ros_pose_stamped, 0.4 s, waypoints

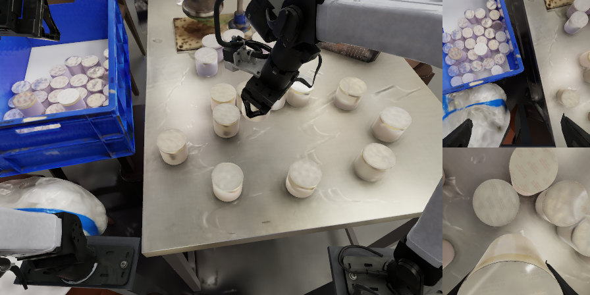R 322 -42 115, 16 24 -96, 83 -56 0, 65. L 276 343 313, 51 1 -86, -1 -100 -2, 92. Camera -95 9 565, 55 5 -83, 5 -100 -3
right_pose: {position: {x: 0.3217, y: -0.0417, z: 0.1151}, orientation: {x: -0.873, y: -0.466, z: -0.130, w: 0.068}}
right_gripper: {position: 0.0649}
left_pose: {position: {x: 0.2764, y: 0.3428, z: 0.3131}, orientation: {x: -0.965, y: 0.007, z: -0.262, w: 0.007}}
left_gripper: {position: 0.0918}

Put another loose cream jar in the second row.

right_pose: {position: {x: 0.3362, y: -0.0555, z: 0.0565}, orientation: {x: -0.877, y: -0.465, z: -0.100, w: 0.064}}
right_gripper: {position: 0.0582}
left_pose: {position: {x: 0.2764, y: 0.3428, z: 0.3132}, orientation: {x: -0.965, y: 0.007, z: -0.263, w: 0.007}}
